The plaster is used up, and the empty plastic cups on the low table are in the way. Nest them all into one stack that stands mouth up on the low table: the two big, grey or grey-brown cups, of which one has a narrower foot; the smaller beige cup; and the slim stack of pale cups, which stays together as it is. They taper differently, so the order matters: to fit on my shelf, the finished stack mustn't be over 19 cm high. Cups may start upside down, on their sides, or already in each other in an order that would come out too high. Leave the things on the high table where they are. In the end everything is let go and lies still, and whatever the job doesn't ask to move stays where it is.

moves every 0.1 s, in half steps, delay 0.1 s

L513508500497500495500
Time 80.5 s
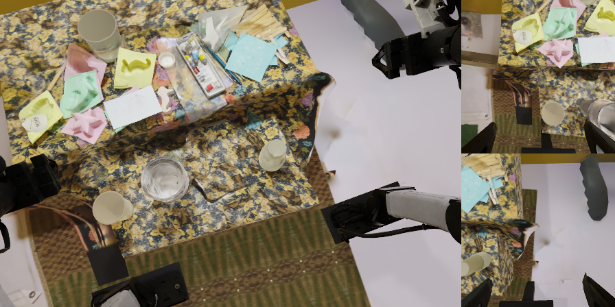C575 R582633338484587546595500532092 L414631277483586548594500534092

L527518500496498492500
L548534501492498487482
L563540499491496482482
L558530496494494486491
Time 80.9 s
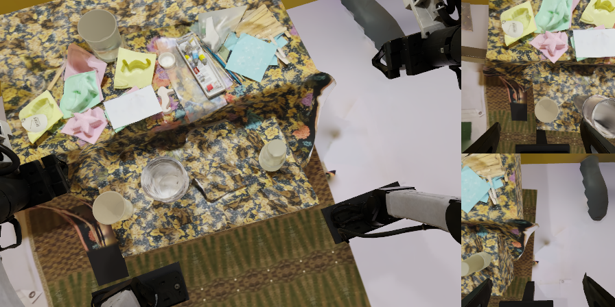C575 R582633338484587546595500532092 L421637278490590543594495533075

L559528492496490486478
L564530491496490486478
L563532493498490487490
L562532497499488485483
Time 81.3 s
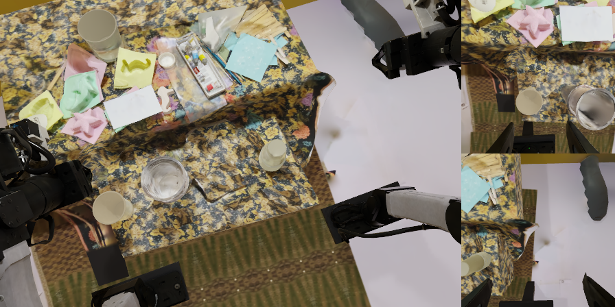C575 R582633338484587546595500532092 L431644277497593538593489534053

L563534499499486485483
L563532499499486485492
L558530498498486487495
L549524497500486487495
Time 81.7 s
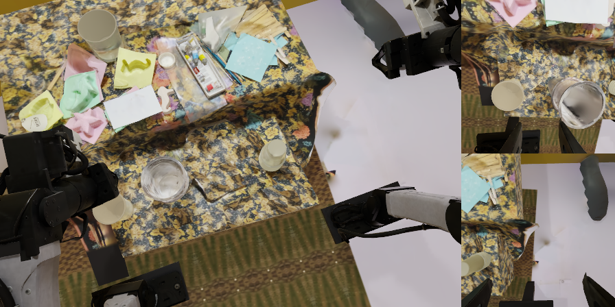C575 R582633338484587546595500532092 L443652277505594533591482538035

L540518498501488490500
L532514500501490492500
L527508500502492494500
L521504500504494495500
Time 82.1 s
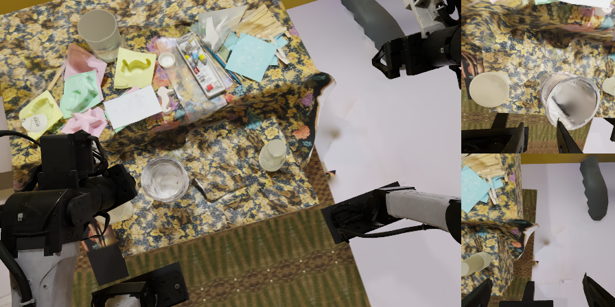C575 R582633338484587546595500532092 L449657277508595530588479542032

L516502501503496497500
L515500500
L515500500
L515502500505498497500
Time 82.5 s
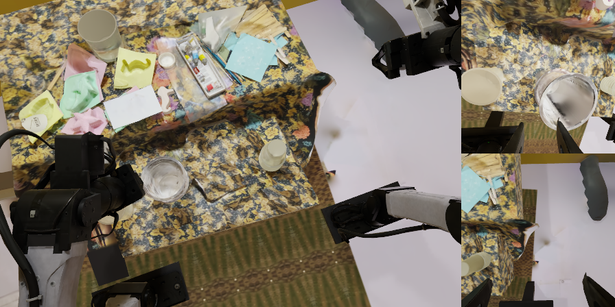C575 R582633338484587546595500532092 L452658277509595529587478543032

L513502500
L510498501
L506494502
L501492503
